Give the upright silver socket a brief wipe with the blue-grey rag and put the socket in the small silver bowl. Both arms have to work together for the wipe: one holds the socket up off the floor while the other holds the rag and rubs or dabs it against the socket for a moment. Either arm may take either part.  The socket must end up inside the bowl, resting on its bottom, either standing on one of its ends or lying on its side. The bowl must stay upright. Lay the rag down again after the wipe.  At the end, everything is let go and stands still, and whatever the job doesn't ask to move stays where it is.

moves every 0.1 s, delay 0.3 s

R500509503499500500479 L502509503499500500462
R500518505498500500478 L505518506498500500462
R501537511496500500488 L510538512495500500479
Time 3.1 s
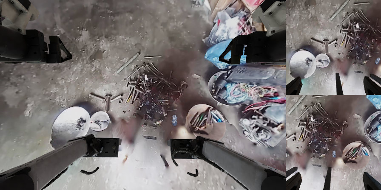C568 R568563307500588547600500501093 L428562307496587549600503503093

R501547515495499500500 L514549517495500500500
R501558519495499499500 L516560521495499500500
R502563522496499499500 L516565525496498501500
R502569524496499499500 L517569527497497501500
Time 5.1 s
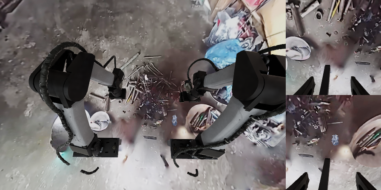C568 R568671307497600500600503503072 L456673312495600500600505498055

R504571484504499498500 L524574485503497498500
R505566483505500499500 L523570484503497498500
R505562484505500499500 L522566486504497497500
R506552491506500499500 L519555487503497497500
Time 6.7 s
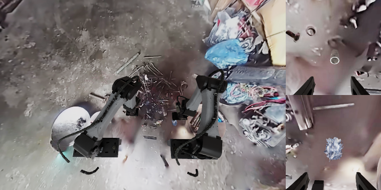C568 R569727289499600501600501504072 L473731297497600502600503499055

R498503490 L496504487496499501500
R498503490497500501500 L496504487496499501500
R498503490497500501500 L496504487496499501500
R498503490497500501500 L496504487496500501500
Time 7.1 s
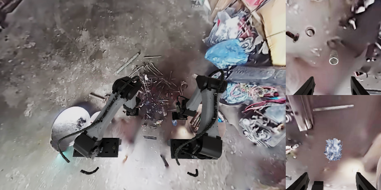C568 R570727289499600502600501504072 L473731298497600503600503500055

R498503490497500501500 L495504487496500501500
R498503489497500501500 L495504487496500501500
R498503490497500501500 L495504487496500501500
R499502491497500501500 L495504486496500501500
R499502492 L495504486495500501500
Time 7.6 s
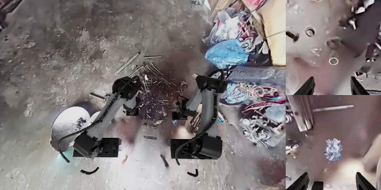C568 R570728289499600502600501504072 L473731298497600503600503500055

R499502492 L495504487496500501500
R500517492 L498516488496500501500
R501532492 L500529488497500501500
R501529490 L500527488497500501500
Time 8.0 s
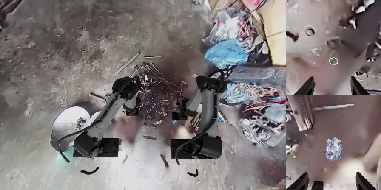C568 R569728289499600502600501504072 L473732297498600503600502500055

R500527490 L499526487496499502500
R499524492 L499523491497499501500
R499528494 L499525494
R499519491 L497518491497499501500
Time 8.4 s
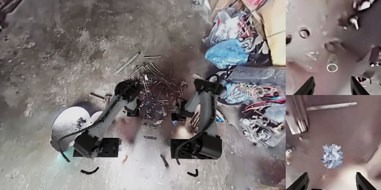C568 R570736288499600502600501504072 L474739296498600503600502499055

R498515488496500501500 L495515488496499502500
R498514490497500501500 L496513488496499502500
R499515492 L496514490496499502500
R498514490497500501500 L496513488496499502500
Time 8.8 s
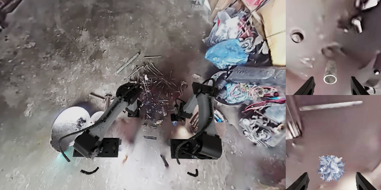C568 R570743289500600503600500504072 L474745297498600503600502499055

R498512490496500501500 L495512487496499502500
R498511491496500501500 L494511487496500502500
R498510491496500501500 L495511487496500502500
R497510489496500501500 L495511488496500502500
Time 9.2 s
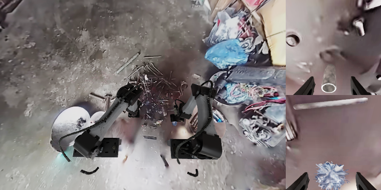C568 R570747289500600503600500504072 L475749297498600504600502500055

R497508488496500501500 L495508488496500502500
R497505488496500501500 L495505488496500502500
R497503489496500501500 L494503488496500502500
R498502491497500501500 L495503488496500502500
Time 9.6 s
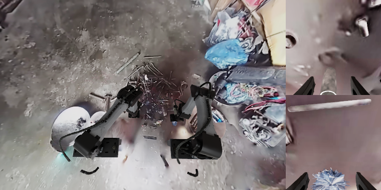C568 R571750289500600503600500504072 L475751297498600504600502500055

R498502491497500501500 L495503488496500502500
R498502491497500501500 L495503489496500502500
R498502491497500501500 L495503489496500502500
R498502491497500501500 L495503489496500502500
R498502491497500501500 L495503489496500502500
R498501493 L495503488496500502500
R499501497 L495503488496500502500
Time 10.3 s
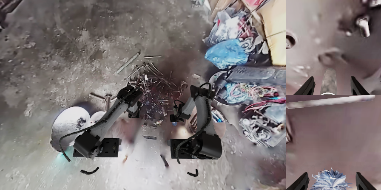C568 R570750288500600502600500504072 L475752297498600503600502500055

L495503488496500501500
L495503488496500501500
L495503488496500502500
L494503489496500502500
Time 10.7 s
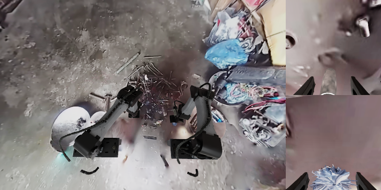C568 R570751286499600500600501504072 L475752297498600503600502500055

L494503489496500502500
L494503487496500502500
L493503485496500502500
L493503485496500501500
L493503485496500501500
L494503488497500501500
L495503489497500501500
L495503490497500501500
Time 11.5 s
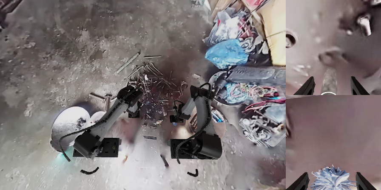C568 R570751287499600500600501504072 L474752296498600503600502500055

L495503490497500501500
L495503490497500501500
L495503490497500501500
L495503490497500501500
L496502491
L497502492
L497502493
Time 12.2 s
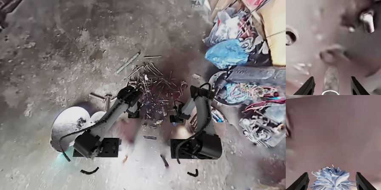C568 R570751287499600500600501504072 L474752295498600502600502500055

L497502493
L496502493
L497502493
L497501493
L497501493
L497501493
L497502493
L496502493
L497501493
L497501493
L497501492
L497501493
L497501493
L498501494
L497501493
L497502493
L497502493
L497501493
L497501493
L497501493
L498501494
L497502493
L497501493
L497501493
L497502493
L497501493
L497501493
L497501493
L497501494
L497501493
L497501493
L497502493
L497501494
L497501493
L497501493
L497501493
L497502493
L497501493
L498501494
L497501493
L497501494
L497501493
L497502493
L497501492
L497501492
L497501492
L498501494
L498501493
L498501493
L497501493
L498502494
L498501494
L497501493
L497501492
L498501494
L498501494
L498501494
R500500500500500500490 L497501490498500501491
R500500500500500500490 L497501488498500501491
R500500499500500500460 L497501488498499501461
R500500500500500500460 L497502490498499501465
R500500500500500500472 L498502494499499501481
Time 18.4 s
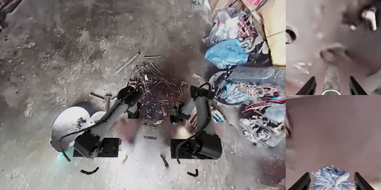C568 R570751286499600500600501504065 L474752295497600502600503499049

R500500500500500500488 L497502493499499501490
R500500500500500500489 L497502493498499501490
R500500500500500500489 L497502492498499501490
R500492500 L497497493
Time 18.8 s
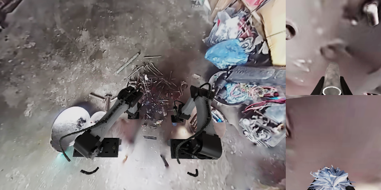C568 R570751286499600500600501504030 L473752293497600501600503499023

R499485500 L497493493
R495466502500500502490 L499482495
R493449513502500505490 L502472499
R485434529505501512490 L509459510501500489490
R476429537506501518490 L517452522503499478490
R461431535505502524490 L519450525504500470490
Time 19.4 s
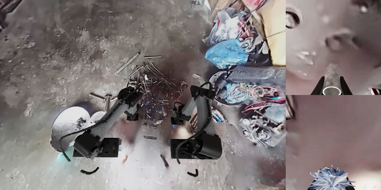C568 R568746280497600495600504504030 L471750288495600498600505500023

R448435526502502528490 L519451526504500467490
R435442520500502530490 L523451524504503465490
R428445517498502531490 L525450523504504463490
R423451519498503532490 L528449525504505462490
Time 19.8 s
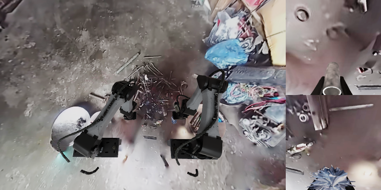C568 R562725290482598501598518504030 L471737290511599497599489504023

R421455522498504532490 L528447526505504462490
R422464523498505531490 L530449524504505465490
R424470524498505530490 L531450521503505467490
R432479524499505524490 L532461517503505476490
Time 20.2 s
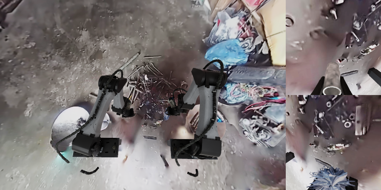C568 R541711295456590500589544506030 L474725294541591498591459506023

R440487525501505519490 L532470514502504483490
R452497517500505512490 L528483510501502490490
R461504510499504508490 L525491509501501492490
R471506507499504505490 L520496510501500494490
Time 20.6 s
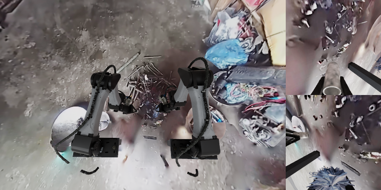C568 R519705300436576498576564503029 L480715299562578500578438503023

R477506509500503504490 L515499508501500494490
R482504509501503504490 L511501502500500495490
R486503508501502503490 L509502496499500496490
R490501506501501503490 L507500495499500496490
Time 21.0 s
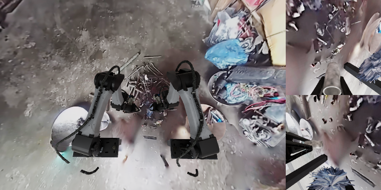C568 R508707301431573498573569500029 L486714302565576500576435501023

R493499505 L507498498499501496490
R495498504 L505496500500501496490
R496498503 L505496500500501496490
R496498503 L505496499500501496490
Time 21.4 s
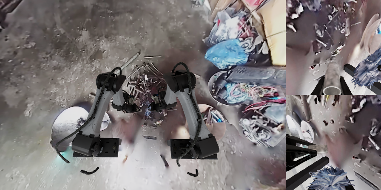C568 R505709302431572499572569498030 L487716301565576500576435502023

R496498503 L505496498499501496490
R496498503 L505496498499501496490
R495498503 L505496499499501496490
R496498503 L505496499500501496490
R496498502 L505496498499501496490
R496498502 L505496498499501496490
R496498502 L505496498499501496490
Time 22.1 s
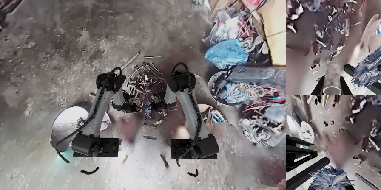C568 R505709303430572499572570498030 L487716302565576500576435501023

R496498501 L505496498499501496490
R496498502 L505496498499501496490
R496498501 L504497499500501496490
R496498501 L503498499
R496498501 L502499499
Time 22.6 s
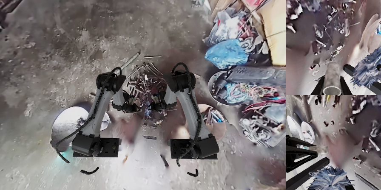C568 R505709303430572499572570498030 L487715302566575500575434501023

R496498501
R496498501
R497498501
R498499501
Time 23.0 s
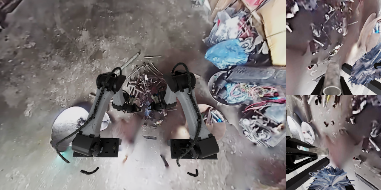C568 R505709303430572499572570498030 L488715301568574499574432501023

hold
hold
hold
hold
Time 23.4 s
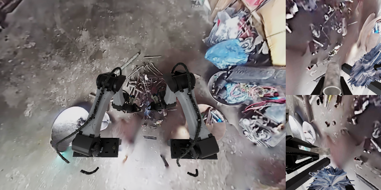C568 R504708303429571499571571499030 L488715301568573499573432501023

R492507500
R485514501
R479520501
R478522502
R486516510
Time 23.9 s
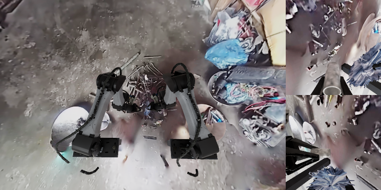C568 R503709303429570499570571499030 L489715301568573500573432501023

R493510517501503498490
R497505520502503498490 L504495501
R500503521503503497490 L506494501500501497490
R501502510503503497490 L507493500499501496490
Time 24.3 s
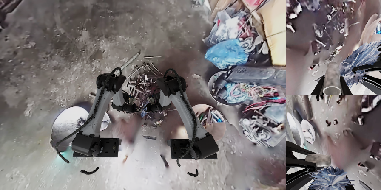C568 R497715302428569496569572500030 L487716301566575500575434502023

R501501501503503497490 L508493500499502496490
R501501493504503497490 L508493499499502496490
R501501486504502497490 L508493499499502496490
R500502488503501498490 L507493500500501496490
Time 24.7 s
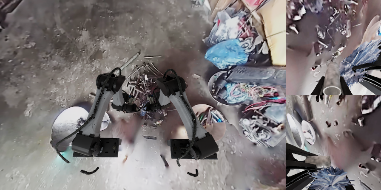C568 R496716303428569496569572499030 L486717302565576501576435502023

R500502492503501498490 L506493505501501496490
R500502504 L506493508502501496490
R501502512 L507493508503501496490
R500502520 L506493508503501496490
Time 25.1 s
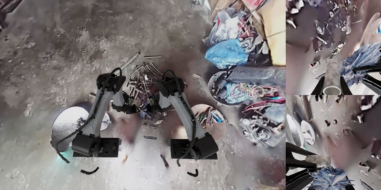C568 R496716300428570499570572498030 L487717299565576498576435503023

R501502526 L507493508502501496490
R501501525 L508492507502501495490
R502500522503501498490 L509492504501502495490
R502500510503501498490 L509491501501502495490
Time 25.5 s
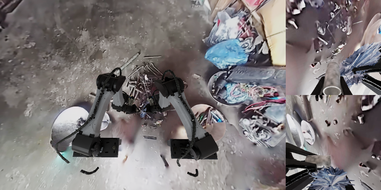C568 R496716301428570498570572499030 L486717300565576499576435503023

R502500500504501497490 L509491500500502495490
R503499493504501497490 L509491499500502495490
R504499489504501497490 L509492500500502495490
R510496493503501497490 L497493503501501498490
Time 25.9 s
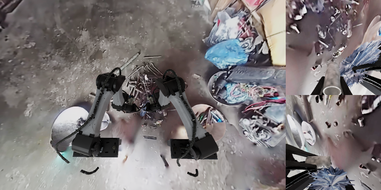C568 R496716303428569497569572498030 L486717302565576501576435502023

R515493499503501497490 L486493507502501502490
R532489502503500491490 L464495507503501509490
R545484506504499485490 L443497508503500516490
R559484512505499478490 L425500505502501523490
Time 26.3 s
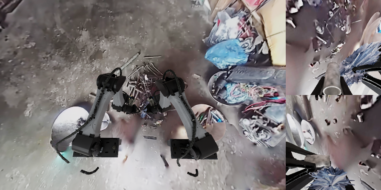C568 R497716300428569498569572498030 L487716299566575498575434503023

R565488513506497474490 L416504502502503528490
R571498505504496471490 L411508496501505531490
R575505497502495469490 L409510490500506533490
R577511490500495467490 L407511485498506534490
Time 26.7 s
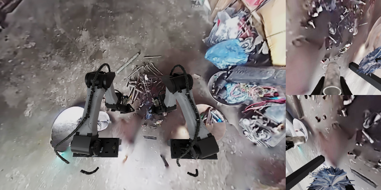C568 R510713298437578498578563496030 L472715301559581502581441504023

R576513490500494467490 L406512484498506534490
R575516492500494467490 L406513485497506534490
R575519491500495467490 L406514485497506534490
R573526486499495469490 L407519484496506531490
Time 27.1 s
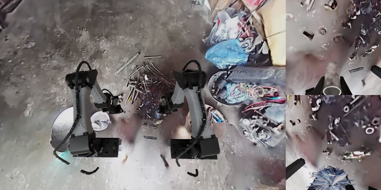C568 R527714299456590501590544498030 L450718300540591504591460504023

R571533478498496472490 L408524481496506528490
R564536477498496480490 L415531477495506521490
R557536480499496486490 L424533472494506515490
R545532484500496491490 L441533472493506510490
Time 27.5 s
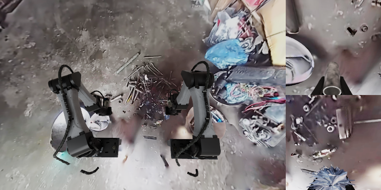C568 R549722296485599501599515501030 L421723296513599505599487505023

R534529486500495494490 L455532473492506507490
R522524487499495495490 L472530474492506504490
R516522488499495496490 L482528474491506502490
R512517488498496496490 L490524475491504502490
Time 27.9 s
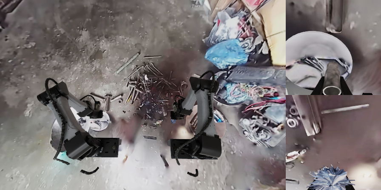C568 R564733290495600500600505500030 L399732293501600507600499506023

R511514489498498497490 L493520476491503502490
R509510490498499497490 L495515479492502502490
R508507491498499497490 L496512481492501502490
R507504492498499497490 L495507483493501502490
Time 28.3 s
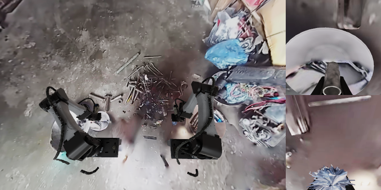C568 R568741287496600501600504503030 L392742290499600506600501501023

R507501493498499497490 L496504484493500502490
R507500494498500497490 L496502485493500502490
R507499495498500497490 L496502485493500502490
R506499494497500497490 L496502485493500502490
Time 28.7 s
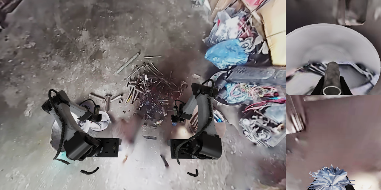C568 R568744286496600501600504504030 L392745288500600506600500500023

R506499493497500497490 L497502485493499502490
R506500493497500497490 L497502485493499502490
R506499493497500497490 L497502486493499502490
R506499493497500497490 L497502486493499502490
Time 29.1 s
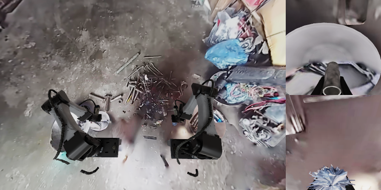C568 R568744286496600502600504504030 L392745288500600506600500499023

R506499493497500497490 L497502485493499502490
R506499493497500497490 L497502485493499502490
R506499493497500497490 L497502486493499502490
R505499494497500498490 L497502485493499502490
R504499495 L497502485493499502490
R502499496 L497502485493499502490
R500499497 L497502485493499502490
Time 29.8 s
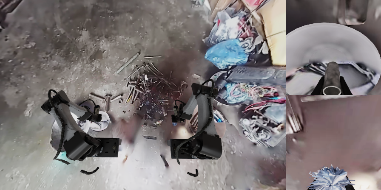C568 R569744286498600502600502505030 L392745288500600506600500499023

R500499497 L497502486493499502490
R500499497 L498502487493500502490
R500499497 L498501490495500502490
R500499497 L498501493496500502490
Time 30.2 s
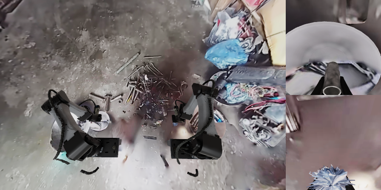C568 R570744286499600501600501504030 L392746287499600505600501500023

R500499497 L499501494497500501490
R500499497 L499500494497500501490
R500499497 L499500495497500501490
R500499497 L499500495497500501490
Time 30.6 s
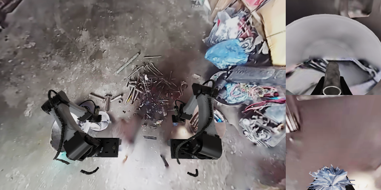C568 R570744286499600501600501505030 L392746286498600502600502500023

R500499498 L499500495497500501490
L499500495497500501490
L499500495497500501490
L499500496
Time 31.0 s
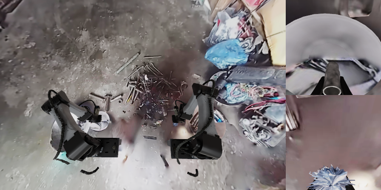C568 R570744285499600500600501504030 L392746286498600502600502500023

R500500502 L499500497
R500500502
R500500502
R500500502
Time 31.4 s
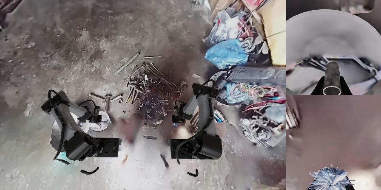C568 R570744285499600499600501504030 L391746285498600500600502500023

R500504502 L500504499
R500508502 L500508499
R500513502 L500512498
R499516499 L501513497
R498516494 L501512497
R497515493 L500511498
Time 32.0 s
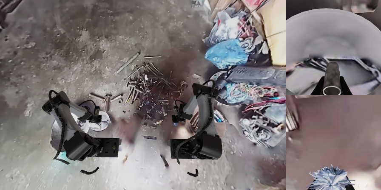C568 R570745286499600501600501504030 L391747285497600500600503500023

R498512495 L500508499
R498509496 L500506499
R498507496 L500503499
R498506496 L500503499
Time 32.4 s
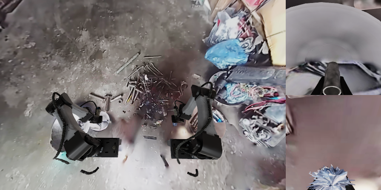C568 R570748286499600501600501504030 L392751284498600500600502500023

R498505496 L500502500
R498504496 L500502500
R498504496499500500535 L500502500500500500525
R498503497500500500535 L500502499500500500525
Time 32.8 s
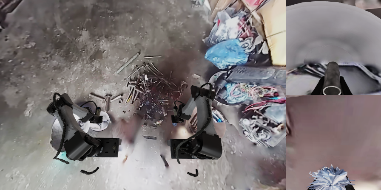C568 R570750286499600501600501504030 L391752284498600499600502500023

R498503497500500500523 L500502500500500500518
R498503496
R498503496
R498503496 L501501498
